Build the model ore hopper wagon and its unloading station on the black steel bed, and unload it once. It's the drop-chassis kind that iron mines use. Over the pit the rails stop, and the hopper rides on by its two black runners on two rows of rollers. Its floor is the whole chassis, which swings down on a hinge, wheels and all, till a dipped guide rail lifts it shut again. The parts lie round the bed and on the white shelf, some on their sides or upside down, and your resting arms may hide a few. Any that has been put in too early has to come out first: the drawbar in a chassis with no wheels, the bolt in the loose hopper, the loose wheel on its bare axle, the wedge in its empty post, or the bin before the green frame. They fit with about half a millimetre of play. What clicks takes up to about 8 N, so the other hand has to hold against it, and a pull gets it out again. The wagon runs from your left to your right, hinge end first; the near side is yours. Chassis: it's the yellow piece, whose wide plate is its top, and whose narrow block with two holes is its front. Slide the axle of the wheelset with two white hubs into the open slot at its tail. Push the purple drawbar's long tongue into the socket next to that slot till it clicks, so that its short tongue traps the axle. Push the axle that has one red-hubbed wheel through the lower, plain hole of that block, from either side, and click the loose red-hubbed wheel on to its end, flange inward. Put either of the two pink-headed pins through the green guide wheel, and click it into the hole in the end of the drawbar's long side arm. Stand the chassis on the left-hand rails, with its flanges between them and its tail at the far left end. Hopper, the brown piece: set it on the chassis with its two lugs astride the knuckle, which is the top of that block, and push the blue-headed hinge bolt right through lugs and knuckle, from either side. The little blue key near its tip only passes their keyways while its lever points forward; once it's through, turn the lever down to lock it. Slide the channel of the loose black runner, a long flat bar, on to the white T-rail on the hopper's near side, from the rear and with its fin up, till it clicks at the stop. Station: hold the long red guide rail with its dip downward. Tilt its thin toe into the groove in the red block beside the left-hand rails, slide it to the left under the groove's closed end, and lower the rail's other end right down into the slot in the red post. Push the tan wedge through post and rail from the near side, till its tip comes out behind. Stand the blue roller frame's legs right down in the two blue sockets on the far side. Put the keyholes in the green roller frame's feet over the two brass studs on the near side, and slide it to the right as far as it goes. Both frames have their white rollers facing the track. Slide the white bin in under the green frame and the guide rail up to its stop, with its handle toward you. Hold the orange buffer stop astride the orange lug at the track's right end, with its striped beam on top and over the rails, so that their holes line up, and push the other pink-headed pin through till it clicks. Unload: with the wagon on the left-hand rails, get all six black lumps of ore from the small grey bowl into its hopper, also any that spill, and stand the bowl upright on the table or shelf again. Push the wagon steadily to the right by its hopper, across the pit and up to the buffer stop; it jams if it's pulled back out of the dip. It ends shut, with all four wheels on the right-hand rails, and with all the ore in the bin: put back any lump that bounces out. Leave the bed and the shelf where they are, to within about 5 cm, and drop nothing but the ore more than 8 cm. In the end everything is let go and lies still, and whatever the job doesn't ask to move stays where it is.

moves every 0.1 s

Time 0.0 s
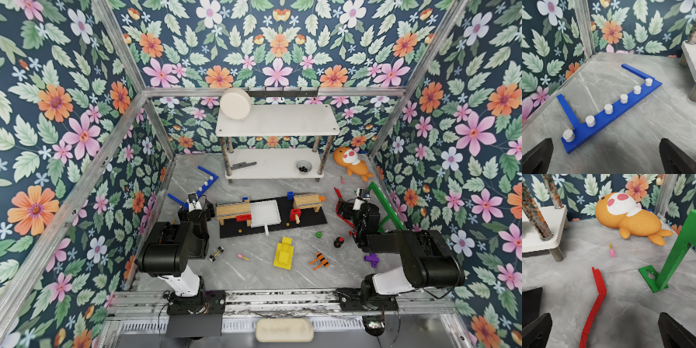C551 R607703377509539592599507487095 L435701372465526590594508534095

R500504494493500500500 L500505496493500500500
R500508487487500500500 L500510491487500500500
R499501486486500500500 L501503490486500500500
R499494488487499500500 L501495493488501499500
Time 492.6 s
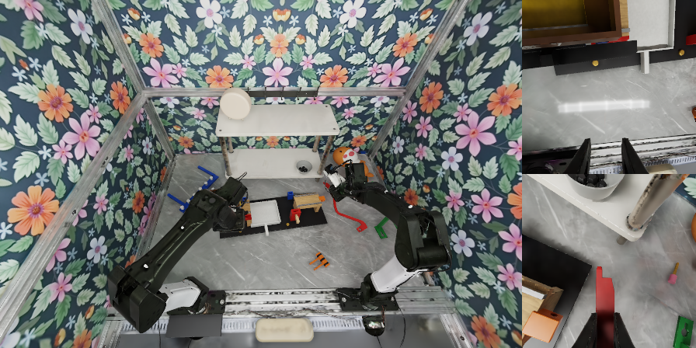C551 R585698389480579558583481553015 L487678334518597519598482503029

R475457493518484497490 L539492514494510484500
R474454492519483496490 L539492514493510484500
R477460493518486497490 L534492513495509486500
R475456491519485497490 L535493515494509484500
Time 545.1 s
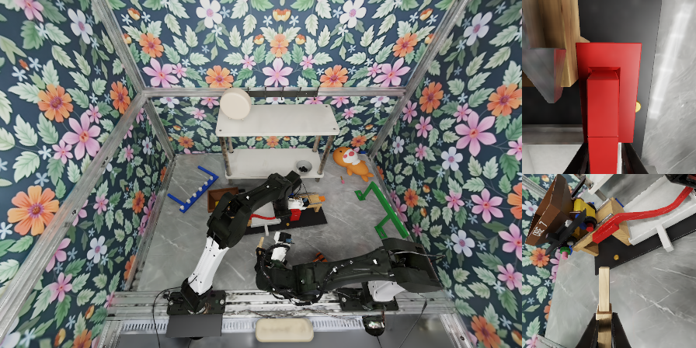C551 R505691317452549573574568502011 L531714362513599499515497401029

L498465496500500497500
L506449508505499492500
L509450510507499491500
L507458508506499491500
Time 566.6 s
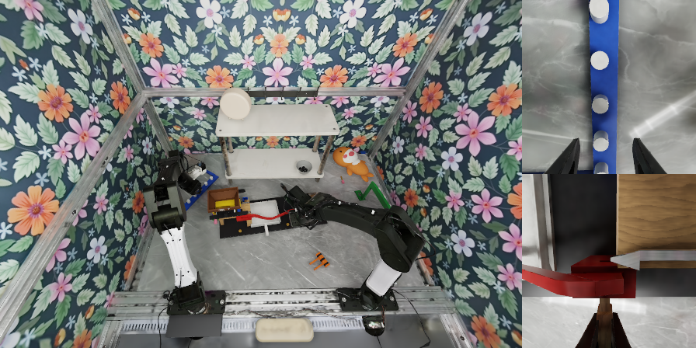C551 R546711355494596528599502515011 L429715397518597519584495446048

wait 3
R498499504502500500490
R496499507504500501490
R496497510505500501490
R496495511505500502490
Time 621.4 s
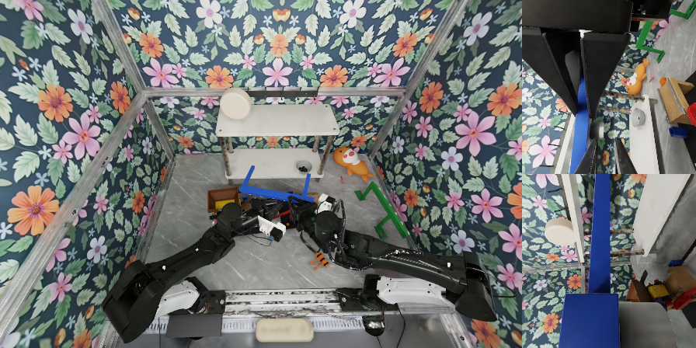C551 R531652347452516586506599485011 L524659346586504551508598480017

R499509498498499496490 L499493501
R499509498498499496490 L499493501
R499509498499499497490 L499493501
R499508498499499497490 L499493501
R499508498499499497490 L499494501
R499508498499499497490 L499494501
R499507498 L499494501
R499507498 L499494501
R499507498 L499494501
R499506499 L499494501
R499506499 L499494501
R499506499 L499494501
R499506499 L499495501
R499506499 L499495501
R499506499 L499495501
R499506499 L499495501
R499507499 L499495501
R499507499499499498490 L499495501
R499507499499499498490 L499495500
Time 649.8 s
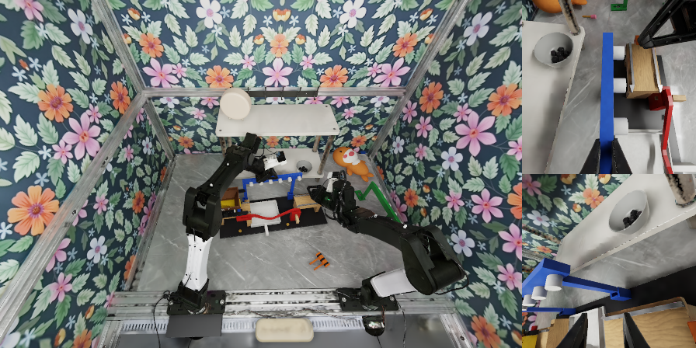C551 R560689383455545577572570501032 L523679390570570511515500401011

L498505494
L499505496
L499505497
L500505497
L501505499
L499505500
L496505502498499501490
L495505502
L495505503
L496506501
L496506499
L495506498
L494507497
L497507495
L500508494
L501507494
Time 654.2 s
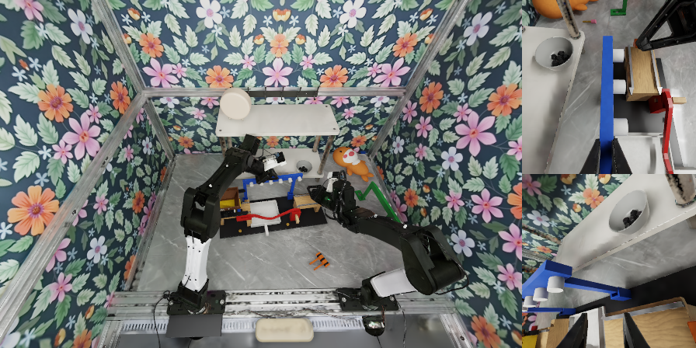C551 R560689383455545577572570501032 L524679390573568512515501401011

L498487500499500501490
L499483500
L500479500501500500490
L501478503503500499490
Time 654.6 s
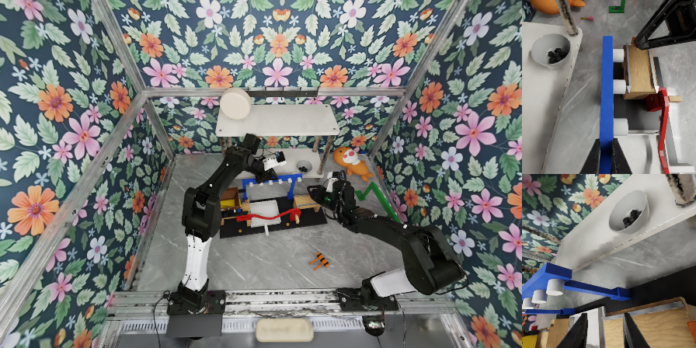C551 R560689383455545577572570501032 L523679389572569510515499401011

L502480505505500498490
L502484505505500498490
L502487504504500498490
L502490504504500498490
L501493503503500499490
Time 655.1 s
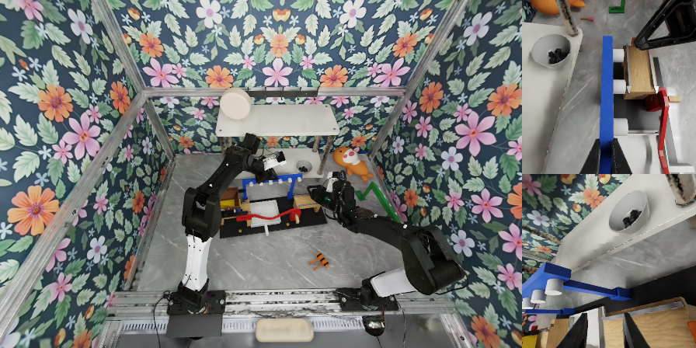C551 R560689383455545577572570501032 L524679389572569510515499401011

L501492503503500499490
L501490502503500499490
L501489502503500499490
L501489502503500499490
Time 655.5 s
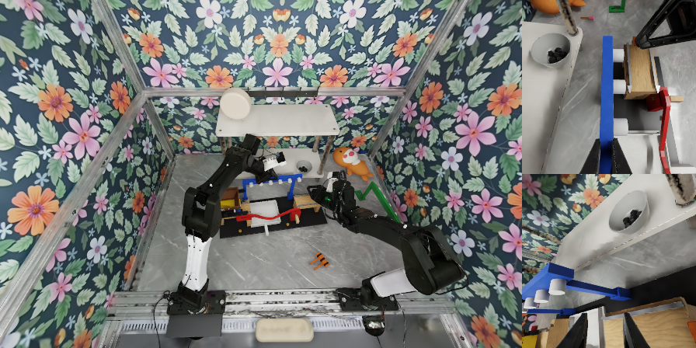C551 R560689383455545577572570501032 L524679389572569510515499401011

L501489502503500499490
L501489502503500499490
L501489502503500499490
L501489502503500499490
L501489502503500499490
L501489502503500499490
L501489502503500499490
L501490502
L500492501
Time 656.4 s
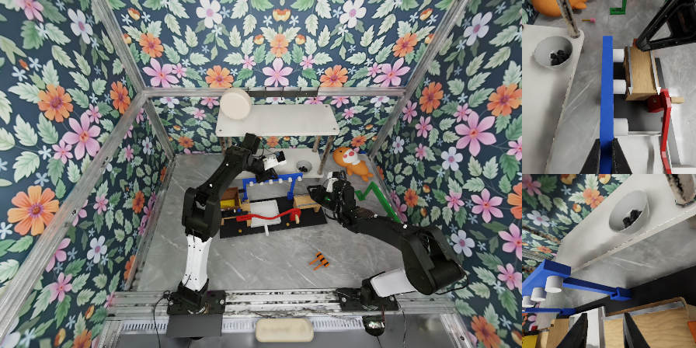C551 R560689383455545577572570501032 L524678390572569511515500401011

L500494500
L500495500
L500495500
L499495500
L499496500
L500496500
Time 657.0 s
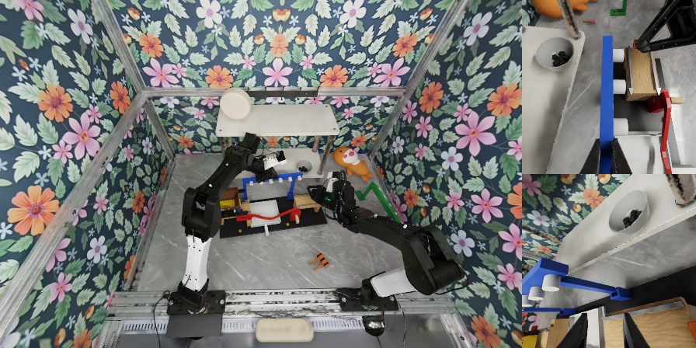C551 R560689383455545577572570501032 L524677390572568511515501401011

L500497499
hold
hold
hold
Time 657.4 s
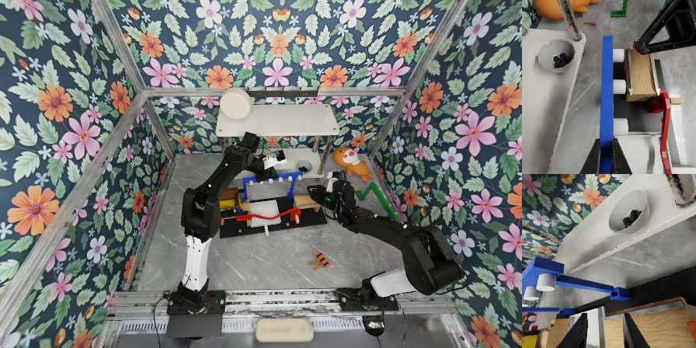C551 R560689383455545577572570501032 L524677390572568512515502401011

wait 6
L499504500498500499490
L497506499497499499490
L497507498496499499490
L497507498496499499490
L497507498496499499490
L498507498496499499490
L498507497496500499490
L498506497496500499490
L500504498497500499490
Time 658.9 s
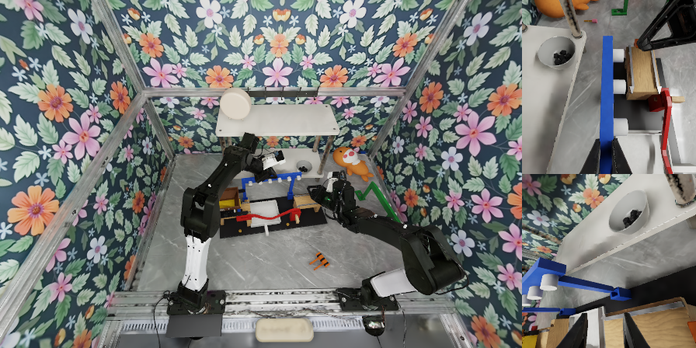C551 R560689383455545577572570501032 L523678390572568512515501401011

L501503498
L501502497
L501502498
L501502499
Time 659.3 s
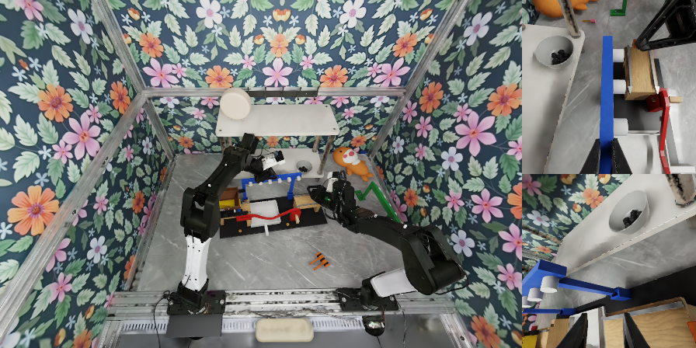C551 R560689383455545577572570501032 L523678389573568511515499401011

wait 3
L500502500
L500503499
L500505499
L500506499
L500506500
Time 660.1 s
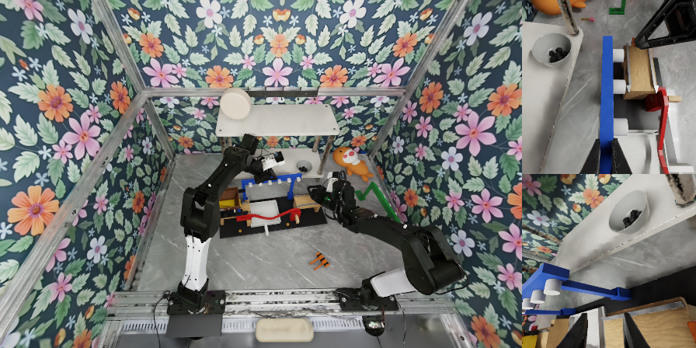C551 R560689383455545577572570501032 L523679389573568510515498401011

L501505501
L501504501
L501503501
L502502498
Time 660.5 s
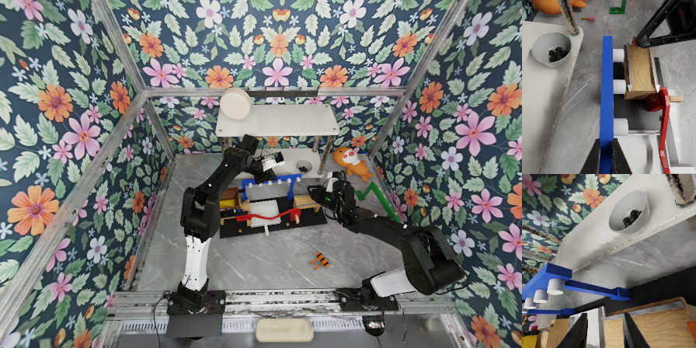C551 R560689383455545577572570501032 L523680389573568510515498401011

L504502495
L503502495
L501500496
L501497497
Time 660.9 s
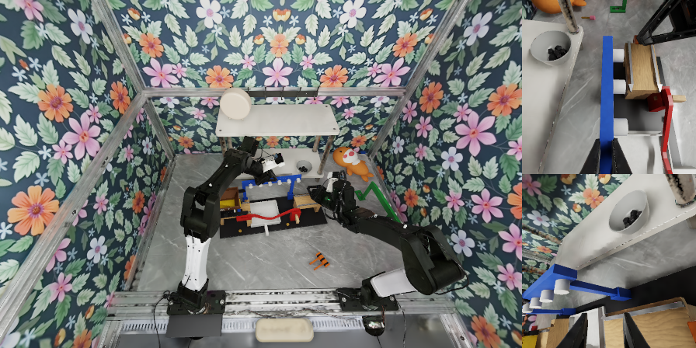C551 R560689383455545577572570501032 L523681389573568510515498401011

L502496498
L503496499
L503496500
L501496502
L499496503
L498496504
L497497504
L498498502
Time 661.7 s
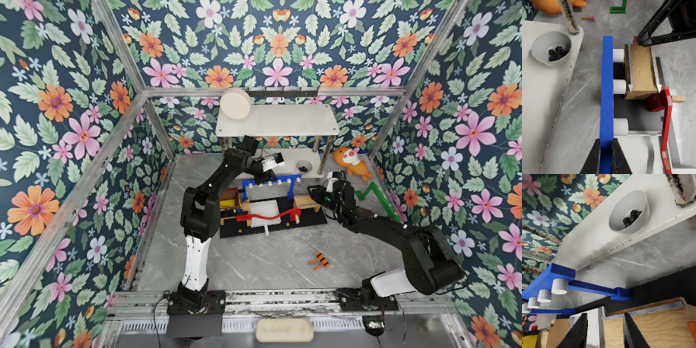C551 R560689383455545577572570501032 L523681389573568510515498401011

L498499501
L497499500
L496499499
L500500497
L503500496
L503501496
L500502498
L498502501
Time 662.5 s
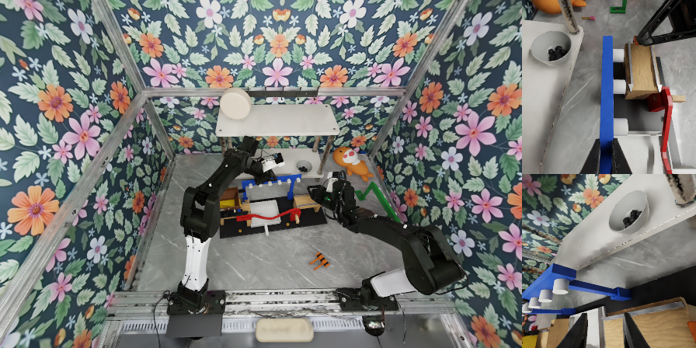C551 R560689383455545577572570501032 L523681389573567510515498401011

L498503501
L499505500
L500507500
L500509499
L500507499
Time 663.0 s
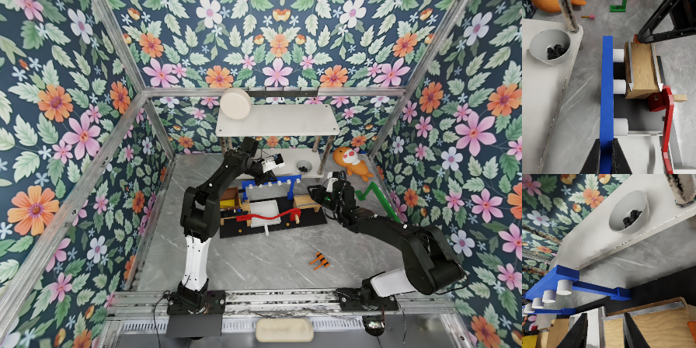C551 R560689383455545577572570501032 L523683389573567510515498401011

L500505499
L500502500
L500502499
hold
L501505498
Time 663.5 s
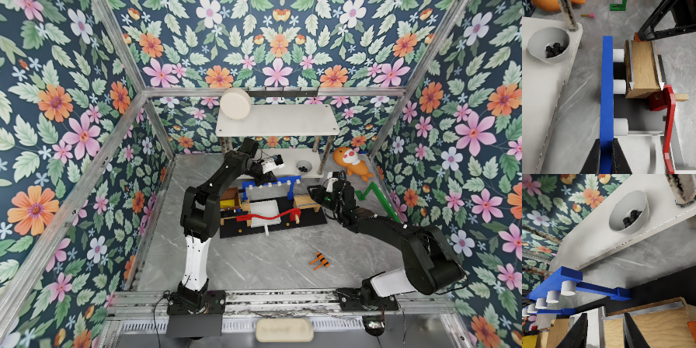C551 R560689383455545577572570501032 L523684389573567510515498401011

L501506497498500502490
L501508498
L500508499499500501490
L500511499
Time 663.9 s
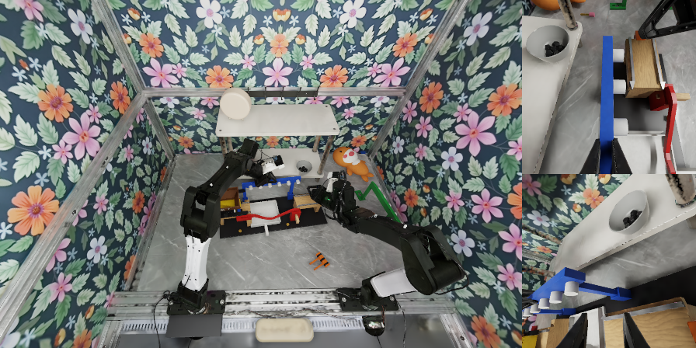C551 R560689383455545577572570501032 L523685389573567510515498401011

L500514500
L500515499
L500515499
L499515499
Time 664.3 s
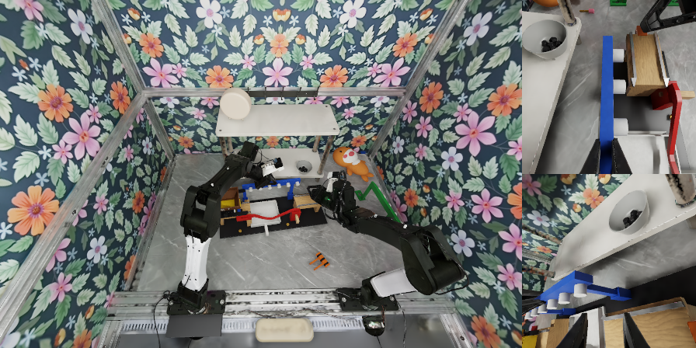C551 R560689383455545577572570501032 L523688389573567510515499401011

L499514498
L499513498498500502490
L499510498
L499509498498499502490
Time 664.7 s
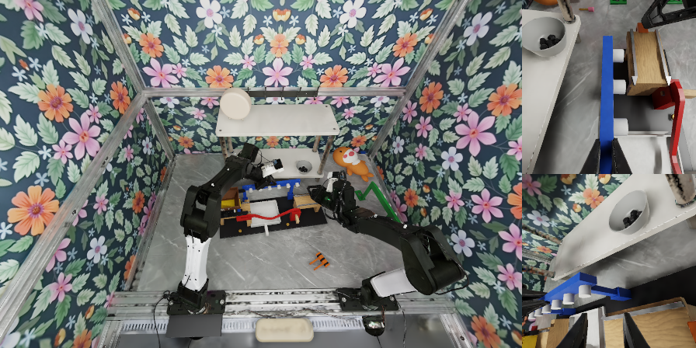C551 R560689383455545577572570501032 L523689389573567510515499401011

L500505499499500501490
L501501500
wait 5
L501501500499500500514
L501502500499500500513
L493501493497501501511
L487499489495502502500
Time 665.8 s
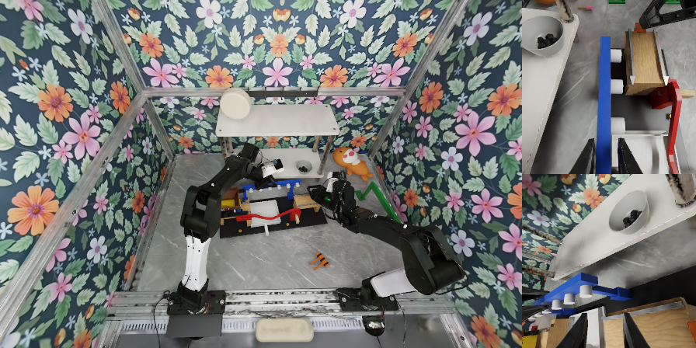C551 R560689383455545577572570501032 L523689388573568509515497401023

L487499489495502501500
L482485497500501500500
L475475502503499499500
L478476502504499498500
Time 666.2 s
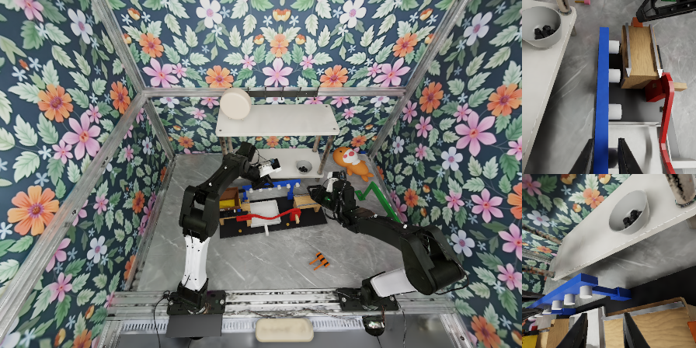C551 R560689383455545577572570501032 L518688388572569507516494401023

L485479502505500498500
L494484500505501498500
L498489499504502499500
L498491499504501499500
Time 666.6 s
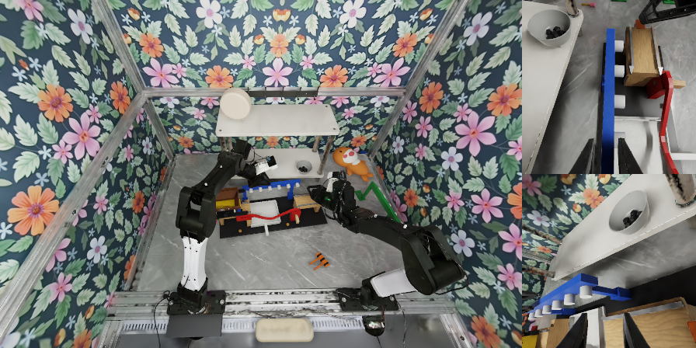C551 R560689383455545577572570501032 L516685388572569509517495402023

L498491500504501499500
L498491500503501499500
L499494500
hold
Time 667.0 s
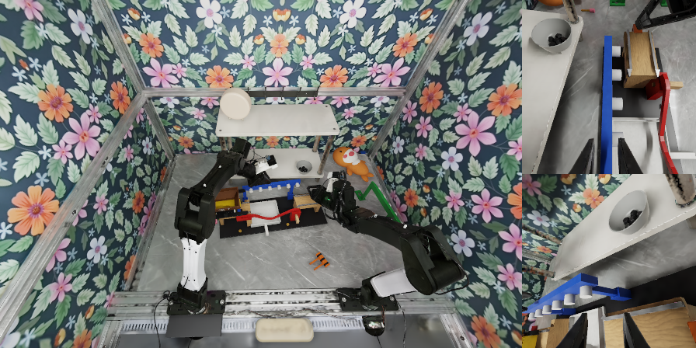C551 R560689383455545577572570501032 L516683388573568510515498401023

hold
hold
R511502498497497496500 L504492494495496503500
R521503496493494492500 L508484488490491505500
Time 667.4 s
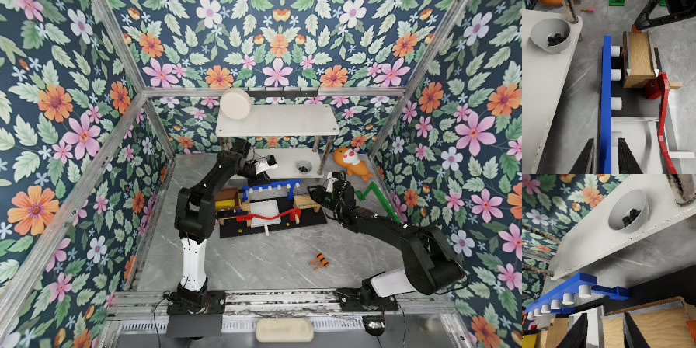C551 R561690383455547576573569500032 L516682387573568509516496401023

R528504491489490489500 L509481484486487508500
R527504485488487488500 L508484482483483510500
R523508478485483487500 L504493480482480512500
R522513472483482487500 L499503481481478514500
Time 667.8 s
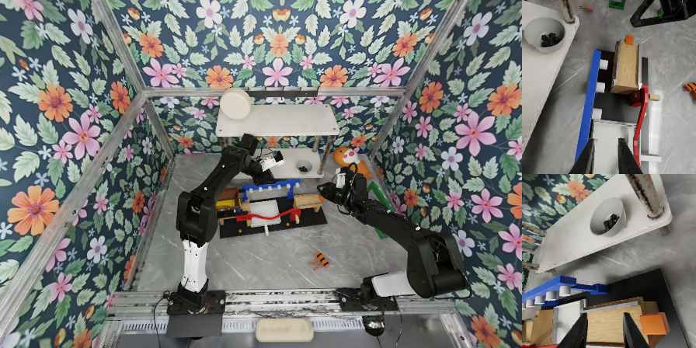C551 R572688383456558569580560500032 L521675382568573508527485405023

R524510475484483488500 L496509482481477515500
R526505478487485489500 L496510483483476515500
R526501482489486490500 L496509483485475514500
R526500484489487490500 L495507483486475514500
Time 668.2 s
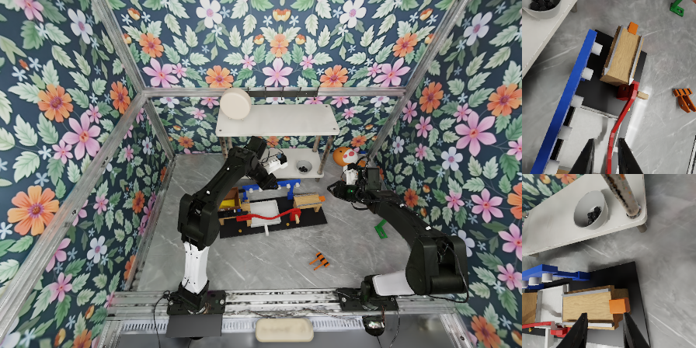C551 R582685381458568560586550504032 L523676376559581507545475415023

R527501485488487490500 L493508483487474515500
R528504485487488490500 L491513482486474516500
R529506483486488490500 L490515482487473516510
R529507481486488490500 L489514482488473516510
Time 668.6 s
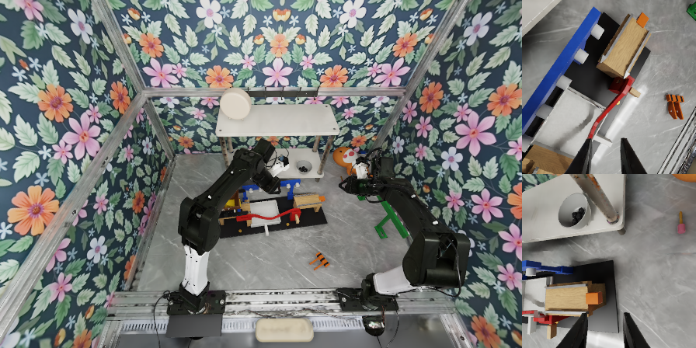C551 R594681382463576554592539507032 L524676370549587508563471428030

R531507479485487489500 L487512482490472516506
R534507477484487488500 L486512481491472516500
R537509475483488487500 L484513482492472516500
R539512472482489486500 L484513484493473515500
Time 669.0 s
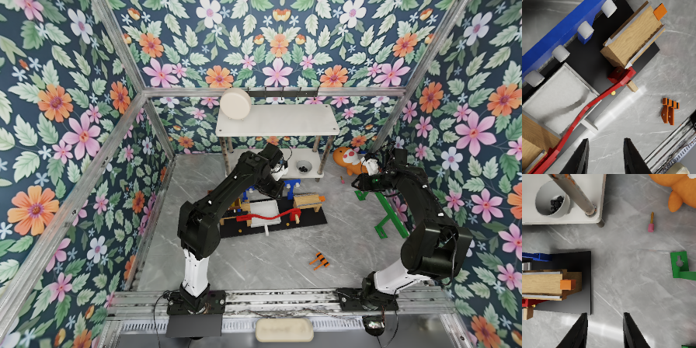C551 R606679381470584545595527513032 L524676364538592510580473446032

R530514472483490489500 L484513488495477514500
R531516471483491489500 L484512490496478513500
R533516470484492488500 L483511490497479513500
R537515471484493488500 L483510489498479513500
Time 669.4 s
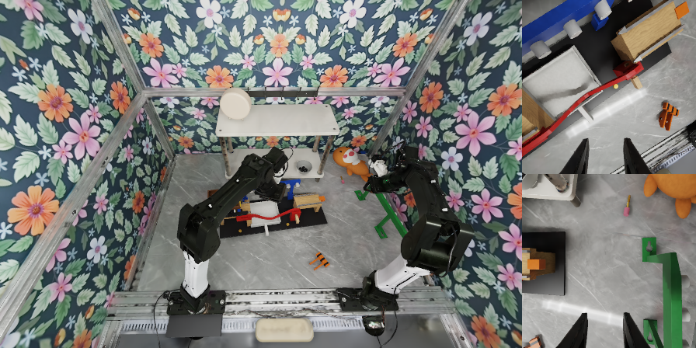C551 R618680376480591536598514516032 L523676361530595512589477461033

R540516471485495488500 L483509488498478513500
R540517472485495488500 L483508487499477513500
R535517473486496490500 L482509489500478513500
R529516479489498494500 L481511488501476513500
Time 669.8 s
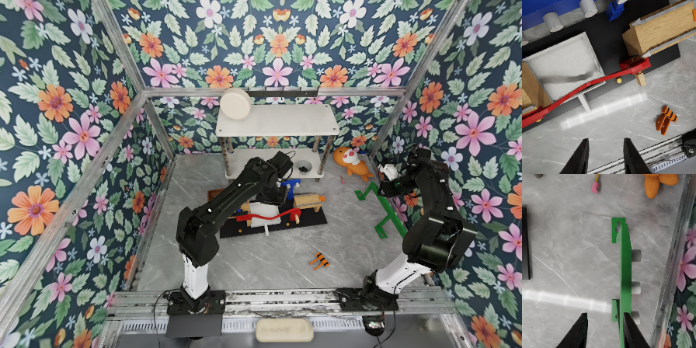C551 R632682372493595530598502518032 L522675356522596515595482476033

R525514484492501498500 L480512488502474514500
R515512487493501501500 L483525493504472513500
R506510490494500502500 L486536499507471511500
R499509493495499503500 L495544511510474506500
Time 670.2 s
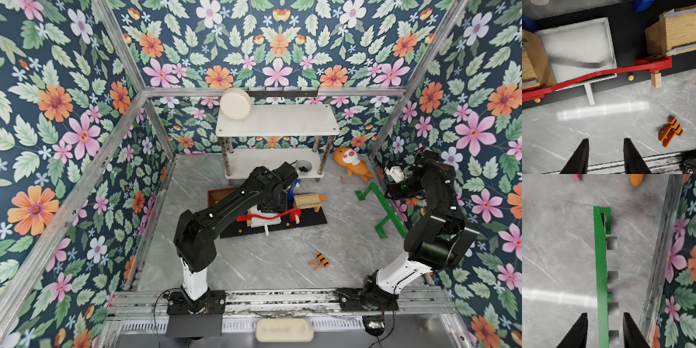C551 R638683370496596528599499516032 L520682351511598519599490496033

R496508493495499503500 L505543524514478500500
R496508493495499503500 L512535530517482496500
R496508493495499503500 L507536524514486497500
R496508493495499503500 L501540514511489500500
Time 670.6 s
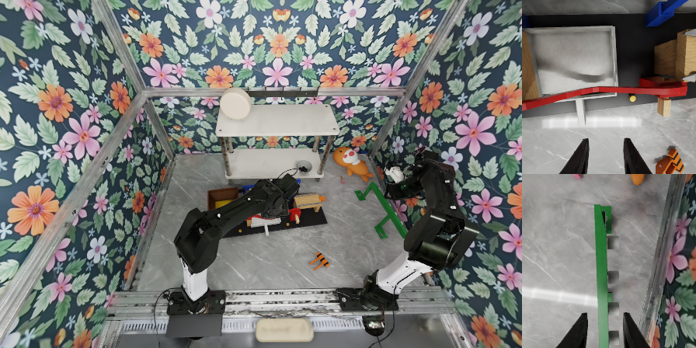C551 R637684370495596527599500517032 L522694355511595528599486508033

R497506494496500503500 L495540508507491503500
R497503495497500502500 L490535502505492505500
R498501497 L488527500503493506500
L485525498502494508500
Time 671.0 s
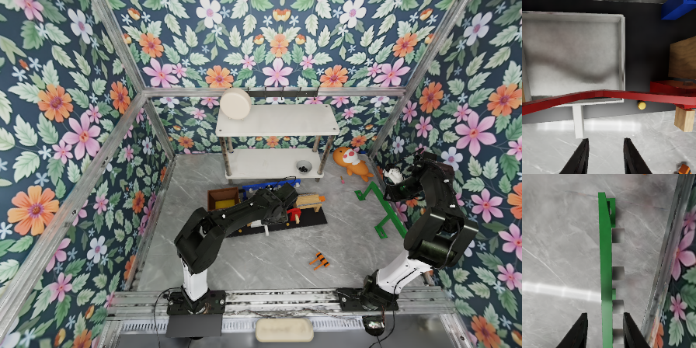C551 R637685368494597524599502517032 L522702354510595529598486512033

L484522497501495509500
L483521497501496509500
L483520496501496509500
L483520496501496509500
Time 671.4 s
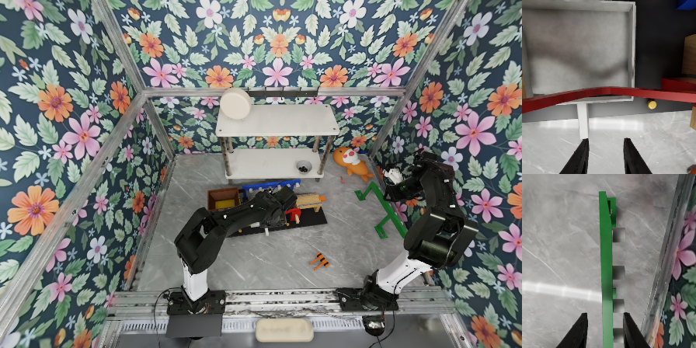C551 R637685368494597523599502517032 L520706352508596528599488512033

L484518497501496509500
L484517497501496509500
L484517497501496509500
L484517498501496509500
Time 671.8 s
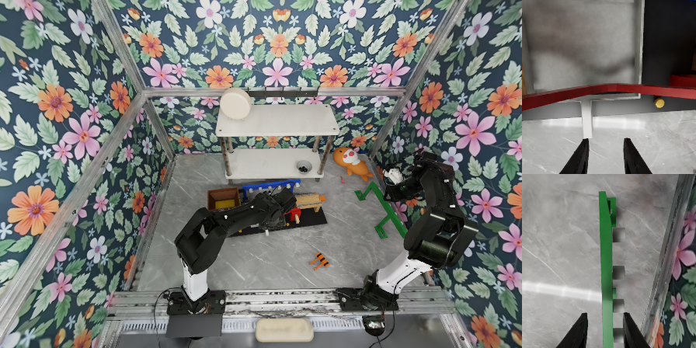C551 R637685368494597523599502517032 L519707351507596526599490513033

L485515499502496508500
L486513500502496508500
L486513500502496508500
L487511501502497508500
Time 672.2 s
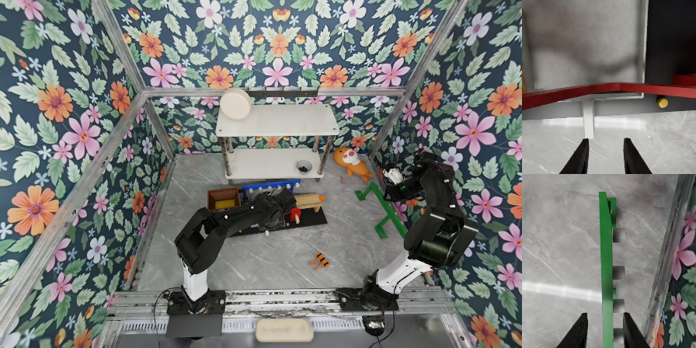C551 R637685368494597524599503517032 L519708351506596526599490513033

L487511501502497508500
L488510501502497507500
L491509500501498506500
L494507500500498504500
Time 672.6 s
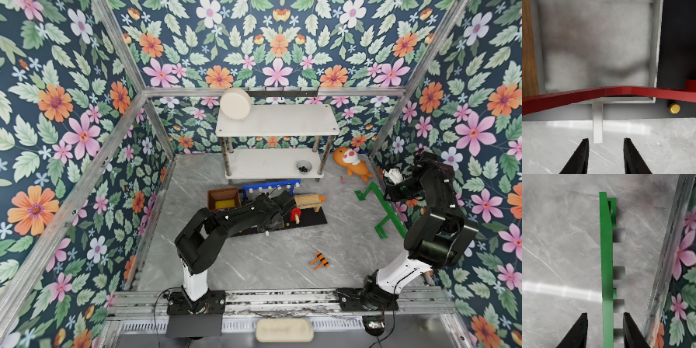C551 R637685368493597524599503517032 L516709351501596529599494515033

L497506500
L498505499
L499503499
hold
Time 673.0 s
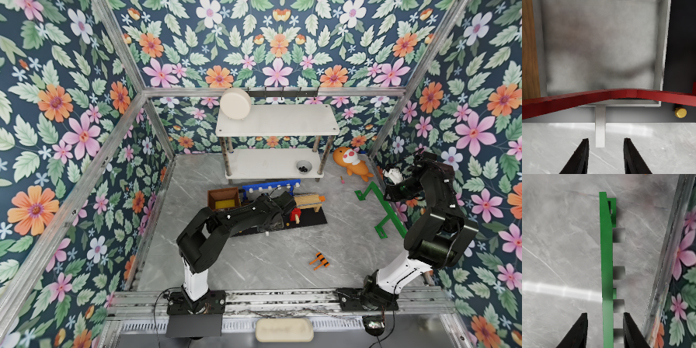C551 R637685368493597524599503517032 L516711351499596528599496516033

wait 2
L499502500
L497504501
L497506500499500501500
L497507500
L499507500
L499507501499501500500
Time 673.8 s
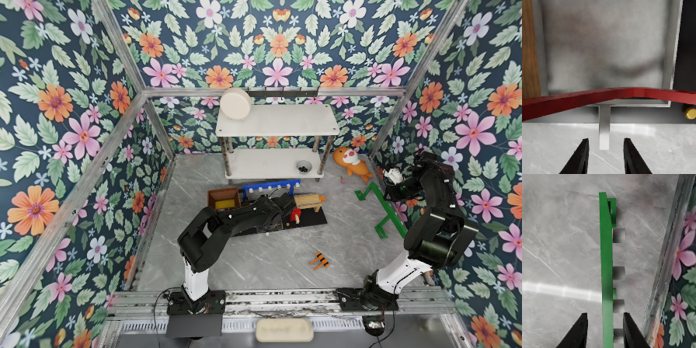C551 R637685368493597524599503517032 L515713350497596527599498516033

L499507501
L500506502
L499506502499501500500
L500507502
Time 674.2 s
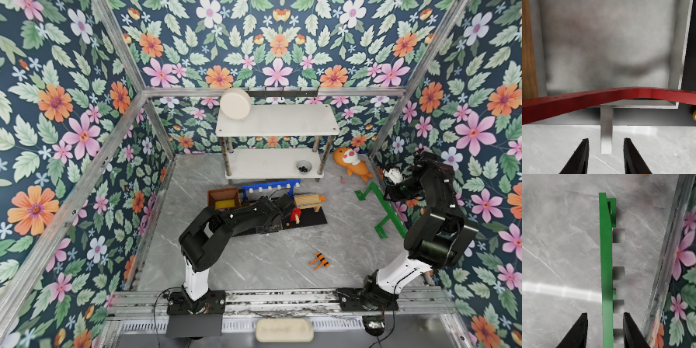C551 R637685368493597524599502517032 L514715350496596526599499516033

L500507503
L500507504
L500506504
L500507504
